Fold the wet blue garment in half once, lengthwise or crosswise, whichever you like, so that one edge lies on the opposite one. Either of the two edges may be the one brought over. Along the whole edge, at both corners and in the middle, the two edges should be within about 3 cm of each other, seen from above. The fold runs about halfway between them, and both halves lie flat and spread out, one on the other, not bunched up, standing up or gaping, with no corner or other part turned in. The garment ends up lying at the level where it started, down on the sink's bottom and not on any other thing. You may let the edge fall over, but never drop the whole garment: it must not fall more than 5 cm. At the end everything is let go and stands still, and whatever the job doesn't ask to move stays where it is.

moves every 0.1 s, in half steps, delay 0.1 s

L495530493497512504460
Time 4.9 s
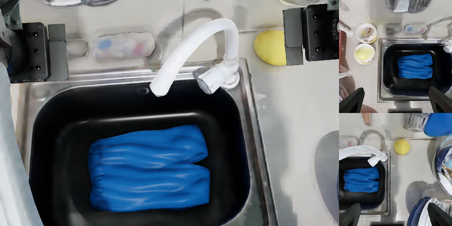C563 R556632343496588547599499510092 L455634335495589545600502507092

L492558486493524507460
L493566485492530509460
L497564483494536511478
L497566481496542513490
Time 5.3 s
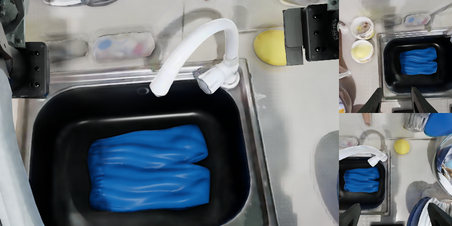C563 R556632343496588547599499510092 L453644333497592540600504499038

L499560482498540512500
L501564484498542512500
L505568485498544510500
L505558485496540510500
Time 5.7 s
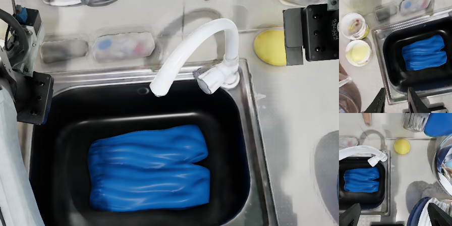C563 R556632343496588547599499510092 L452656330499593536598508482033

L509562485497542508500
L512566488498544510500
L513558486499540508500
L518560487499542508500
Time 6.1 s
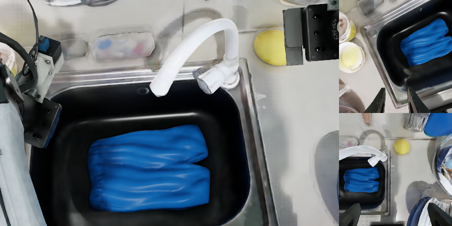C563 R556632343496588547599499510092 L453668327502595531593510464033

L522562490501544506500
L522556488499540504500
L528558489499542504500
L536564492501544506500
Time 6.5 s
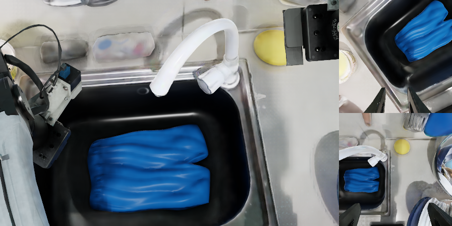C563 R556632343496588547599499510092 L455679324504596528584512448033

L538558492501542504500
L541558489499542504500
L542562493501542504500
L542562491500540502500
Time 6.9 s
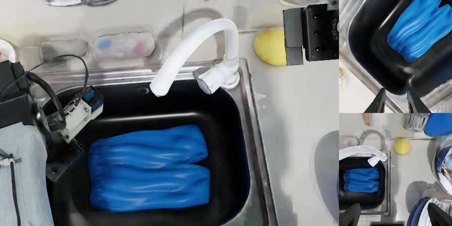C563 R556632343496588547599499510092 L459690323506597525572513432033

L543564487498540502500
L547568488498540502500
L549572486496540499500
L549574484496538499500
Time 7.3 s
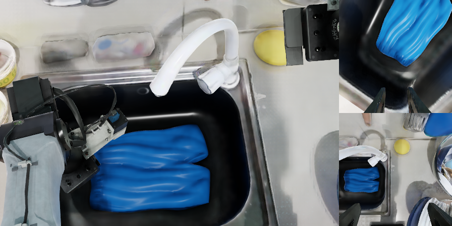C563 R556632343496588547599499510092 L466701322509597523558513420033

L551576485498538500500
L554578483496538499500
L540556482496528497500
L540554482496526497500
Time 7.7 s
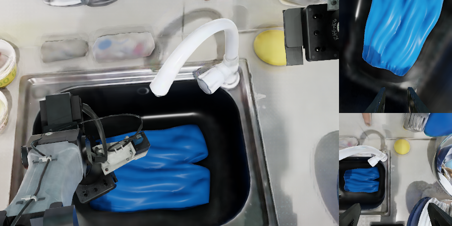C563 R556632343496588547599499510092 L473713320512597520543513410033

L543560487500528498500
L550570482496530497500
L540556479494524497500
L536546482496522497500
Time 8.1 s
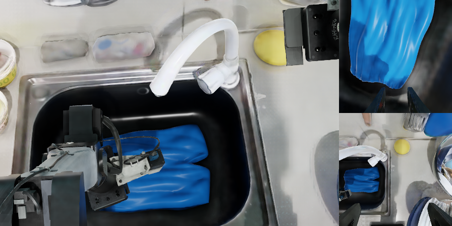C563 R556632343496588547599499510092 L478723319514597518531513406033

L533540487498520498500
L531538483496518497500
L527534482496516497500
L523528486499514496500
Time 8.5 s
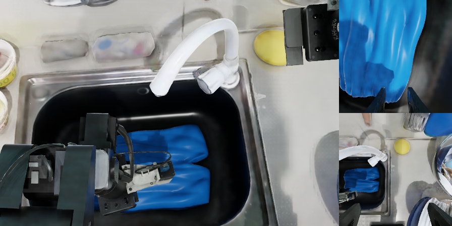C563 R556632343496588547599499510092 L482730318515598516523512403033

L520522487499512496500
L518520487499512496500
L520518489499512496500
L520518489499512496500
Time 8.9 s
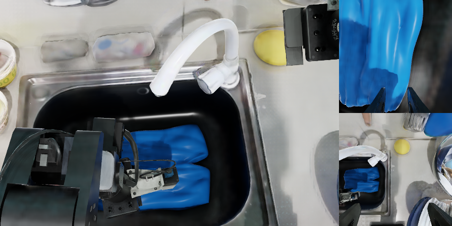C563 R556632343496588547599499510092 L484733317516598515519512403033

L520516489499512496500
L516512489499510496500
L514508490499508496500
L512504490499506496500
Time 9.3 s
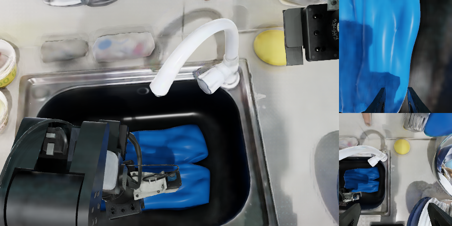C563 R556632343496588547599499510092 L485735317516598514516511402033

L512502492499506496500
L512502492501506496500
L512502492501506496500
L509502493
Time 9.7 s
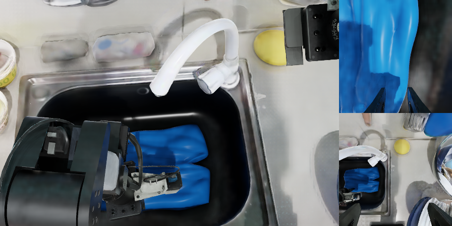C563 R556632343496588547599499510092 L486735316517598514515511402033

L505500497
hold
hold
hold
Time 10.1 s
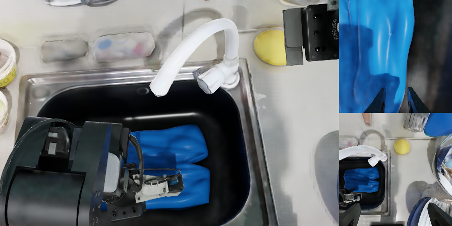C563 R556632343496588547599499510092 L487736316518597514514511402033

hold
L501510496
L502518490498500500500
L501522484
L501520484
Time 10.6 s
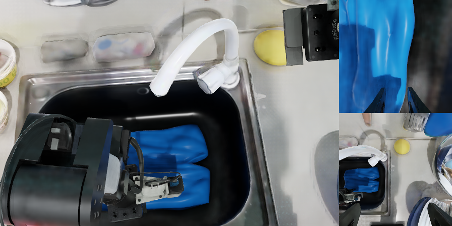C563 R556632343496588547599499510092 L487737315519597514513512402033

L502514490
L501514492
L501516496
L501518496
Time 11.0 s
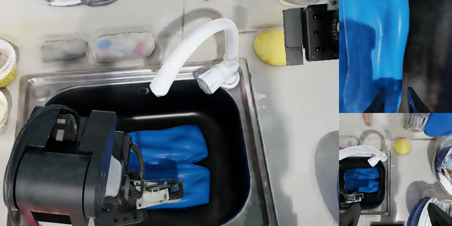C563 R556632343496588547599499510092 L487740314519597514513511401033

L501514496
L499510496
L499508496
L499506496
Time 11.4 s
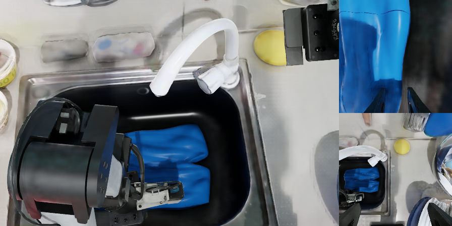C563 R556632343496588547599499510092 L487741314519597514513512402033

L499506496
L499506496
L499506496
L499506496
L499506496
L499504496496498501468
L499502496496498501468
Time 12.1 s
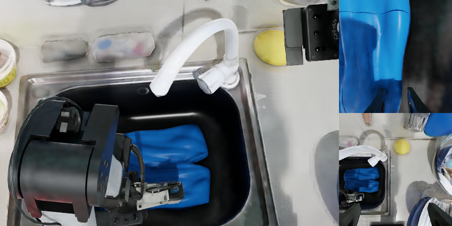C563 R556632343496588547599499510092 L487741314519597515513512402023

L497504491494498501489
L497504493493498503492
L497504495495498503492
L497504495495498503492
L497502495
L497502495
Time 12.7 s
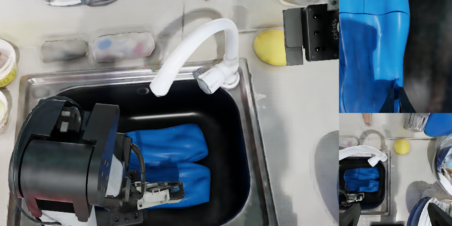C563 R556632343496588547599499510092 L488741314519597514512512401009

L497502495
L496502497
L496502497
L496502497
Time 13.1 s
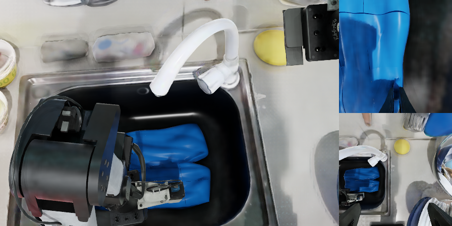C563 R556632343496588547599499510092 L488742314519597513513511401009

L496502497
L496502497
L496502497
hold
L498492498
L500482498498500500492
L500466500498500500492
L502450513502502498492
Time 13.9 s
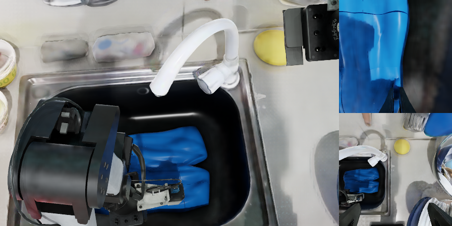C563 R556632343496588547599499510092 L487741311518598508513506401009

L505438529509502497492
L509432542513502494492
L509432544513502494492
L509432544513504494492
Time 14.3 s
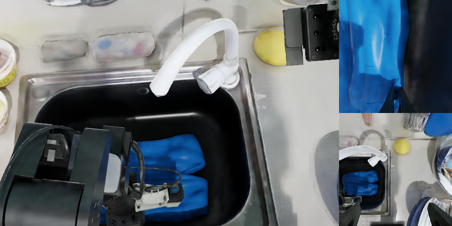C563 R556632343496588547599499510092 L486734308516599501513499401009

L510432550515502493492
L508432560517504493492
L508436572519504493492
L506440580521504494492
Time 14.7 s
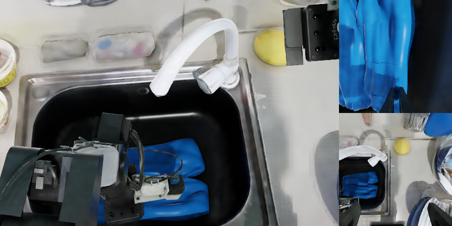C563 R556632343496588547599499510092 L486726309516599499513496401009

L503450586522502492492
L502456592524502492492
L502466594522502492492
L503476590519502493492
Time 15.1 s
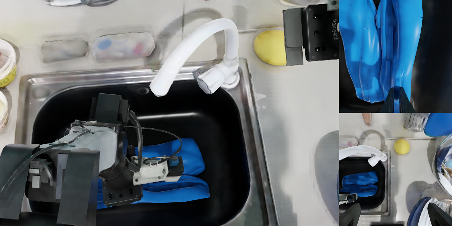C563 R556632343496588547599499510092 L486721317516599502513500401009

L501484589521502494492
L501486589521502494492
L500488595523502494492
L499490599525502494492
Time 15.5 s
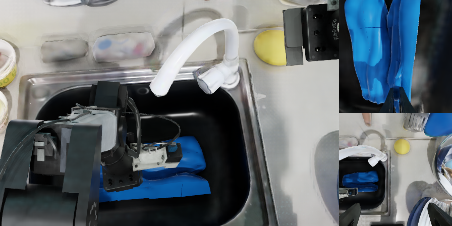C563 R556632343496588547599499510092 L485723324516599502514500401009

L497492599525502494492
L496496595523502494492
L496500593521502494492
L497502591521502494492
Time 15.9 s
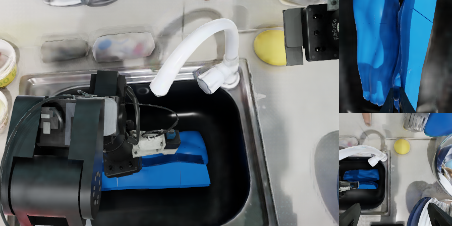C563 R556632343496588547599499510092 L484727332516599505514503401009

L499492579521502494492
L499490577523502494492
L499490575523502494492
L499494575521502494492
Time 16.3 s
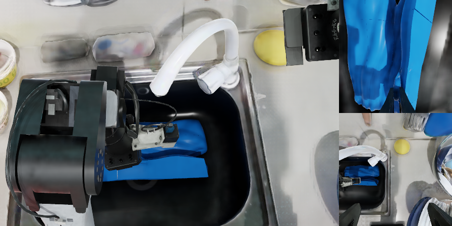C563 R556632343496588547599499510092 L484730337516599506514504401009

L501488567521502494492
L501484565521502494492
L501482565521502494492
L500484569521502494492
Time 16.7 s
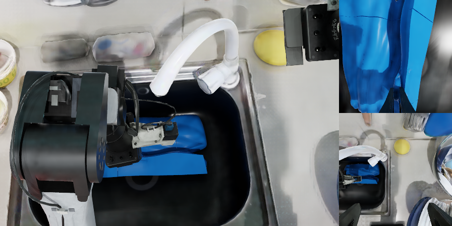C563 R556632343496588547599499510092 L483733339516599506514504401009

L500484571523502494492
L500484571523502494492
L500482571523500494492
L500478569523500494492
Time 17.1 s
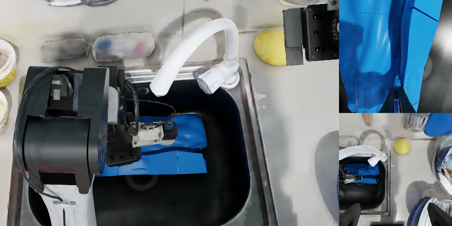C563 R556632343496588547599499510092 L483735341515599506514504401009

L500474569523500494492
L500472569525502494492
L501472567525502494492
L501472567525500494492
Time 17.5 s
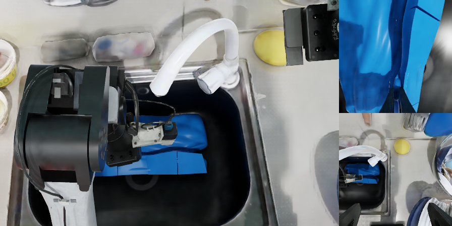C563 R556632343496588547599499510092 L483736341515599506514504401009

L501472567523502494492
L500472559519502495492
L501480539513500496492
L503488519509500497492
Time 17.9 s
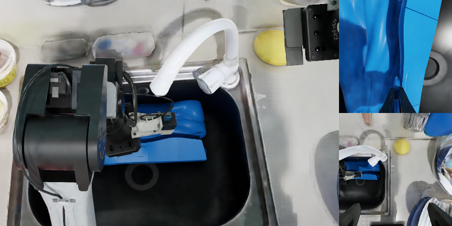C563 R556632343496588547599499510092 L483734347517598513514511402009

L502490511
L503490509
L503492507
L501492506
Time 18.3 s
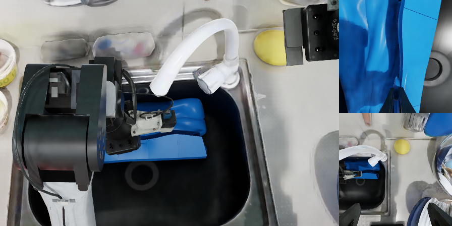C563 R556632343496588547599499510092 L483734348518597515514512402009

L501492504
L502494502
L500494502
L500494502
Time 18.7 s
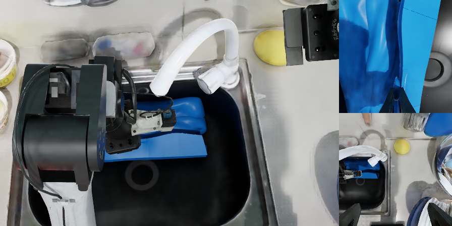C563 R556632343496588547599499510092 L483733349518597516514513402009

L500494500
hold
hold
L501504496
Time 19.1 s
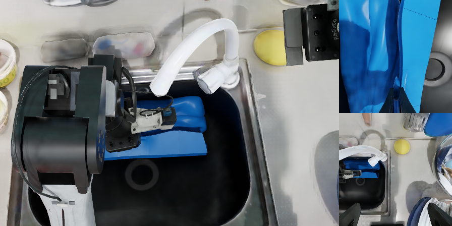C563 R556632343496588547599499510092 L483732350518597517514515402009

L501504496
L501504496
L499500492496500501492
L500496488494502501492
L501488482490502500492
L502480476488502500492
L502476476488504500492
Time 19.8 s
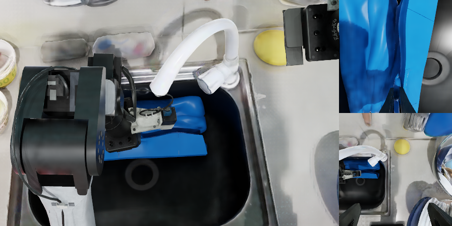C563 R556632343496588547599499510092 L483731349518597515514513402009

L502476474488504500492
L503476472486504500492
L503478470486504500492
L503478470486504500492
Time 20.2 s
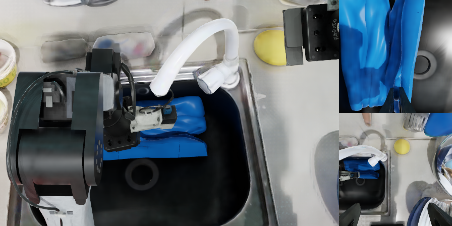C563 R556632343496588547599499510092 L484726346519598510513508401009

L503480468486504500492
L504480466486506500492
L504478466486506500492
L503478468484506499492
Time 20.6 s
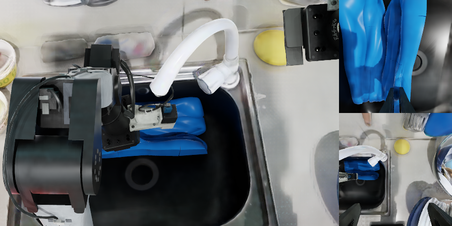C563 R556632343496588547599499510092 L484722343520598506512504401009

L501476470484504499492
L502476476486504500492
L501474480486506500492
L501474492486506500492
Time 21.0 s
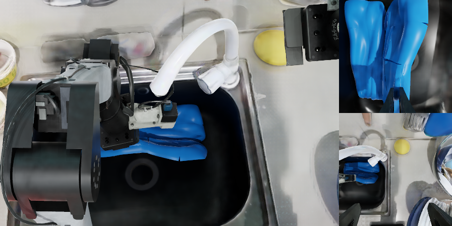C563 R556632343496588547599499510092 L484718341520598501511498401009

L500474500488506500492
L499480508488504498492
L499488506488504500492
L497500508486504500492
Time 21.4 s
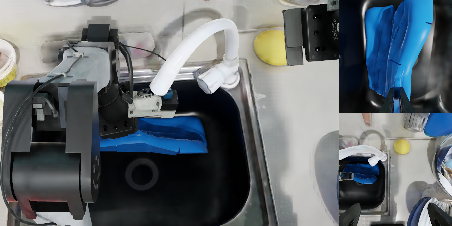C563 R556632343496588547599499510092 L484711344520598500510498401009

L497510506484504499492
L495518505484502499492
L495520505486502500492
L495524507488502500492
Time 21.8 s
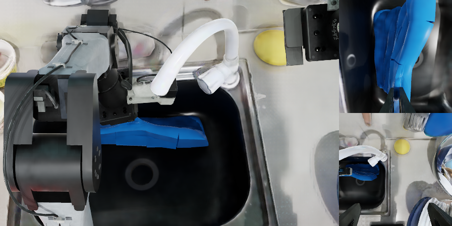C563 R556632343496588547599499510092 L484709350520598500510498400009

L495528507488502500492
L495532505490500500492
L495536503490500500492
L495540505492500501492
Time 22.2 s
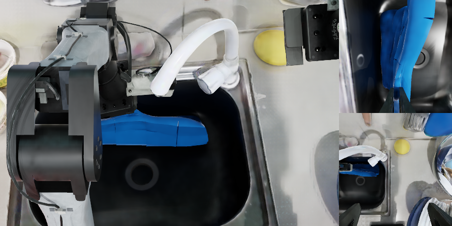C563 R556632343496588547599499510092 L483710354520598501510499400009

L496544510494500501492
L497546506494500501492
L497548504492500501492
L496552497492498501492
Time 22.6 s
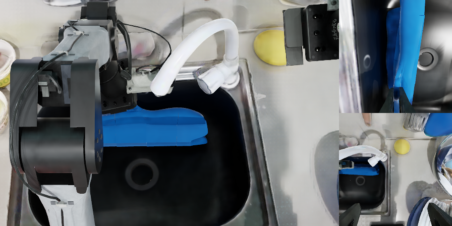C563 R556632343496588547599499510092 L483713358520598505510503401009

L496554497492498501492
L498556489492498501492
L499562482490498500492
L499568471488498500492
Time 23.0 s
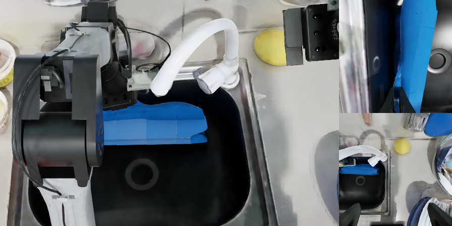C563 R556632343496588547599499510092 L483716363519597511510509401009

L499576457482498499492
L501580447480498499492
L501580445480498499492
L504578440480498499492
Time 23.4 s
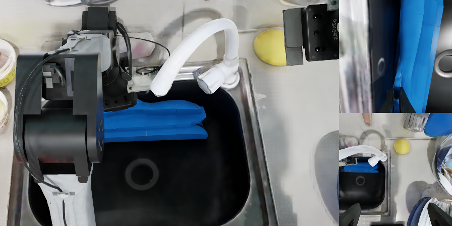C563 R556632343496588547599499510092 L482720365519597516511514402009

L505576436480496499493
L504572430478496500492
L505566426476498500492
L505562426476498500493
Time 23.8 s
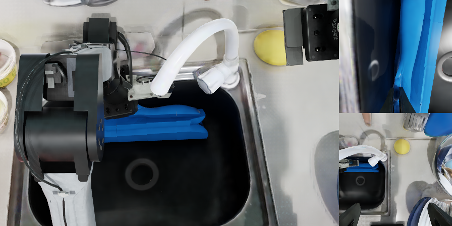C563 R556632343496588547599499510092 L482725364519596518511516402009

L504558428476498500493
L504552430478498500493
L504550430478498500493
L504546430478498500493
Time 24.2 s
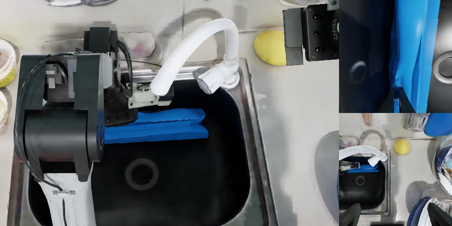C563 R556632343496588547599499510092 L482728361519597517512515402009

L503540436478498500493
L502536441480498501493
L503534446480498501493
L503534446480498501493
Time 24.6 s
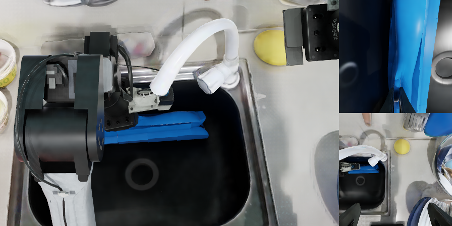C563 R556632343496588547599499510092 L482729359519597516512514402009

L503534446480498501493
L503534446480498501493
L502530452482500501493
L500524464486500502493
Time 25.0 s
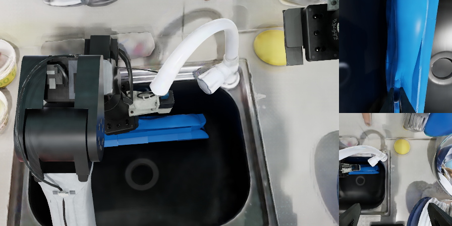C563 R556632343496588547599499510092 L483730357520597514512512401009

L500520474489500502493
L499518482491500503493
L498516486493500503493
L500514488493500503493
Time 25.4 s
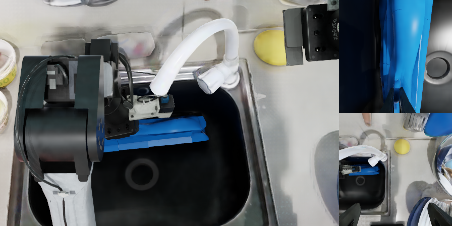C563 R556632343496588547599499510092 L483731355520597511513509401009

L500514490
L500514490
L499512492
L499512492
L498512486
L500510478
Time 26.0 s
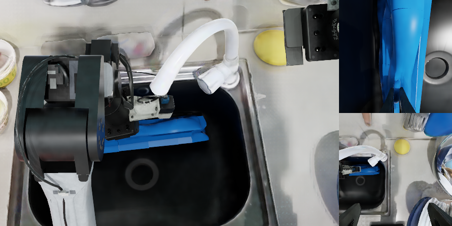C563 R556632343496588547599499510092 L483731354520597511513508401009

L502510464494502501493
L504506454494502501493
L502506452493502503493
L502506452493502503493
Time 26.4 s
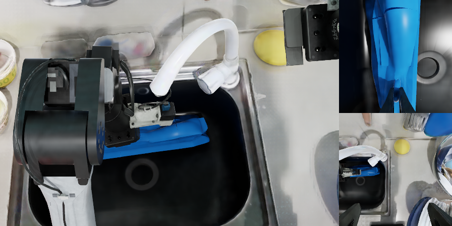C563 R556632343496588547599499510092 L484732348521598507512505401009

L499500459493502503493
L497492471
L496480485504502503493
L497478479502502502493
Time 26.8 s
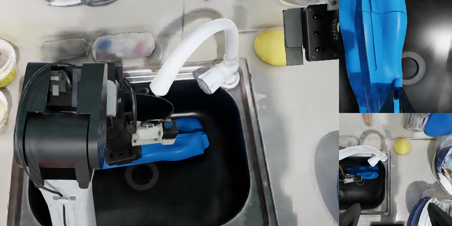C563 R556632343496588547599499510092 L485735338521598499512497401009

L498470486
L498466487502504500493
L498458498
L498454512508504499493
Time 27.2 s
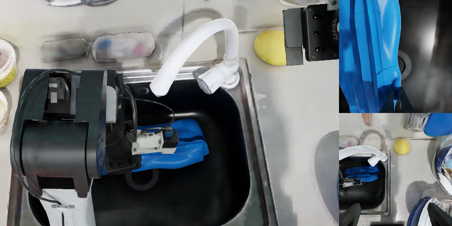C563 R556632343496588547599499510092 L485733332520598494511492401009

L498450526512502500493
L498448536514502500493
L497448550518502499493
L497446564522502500493
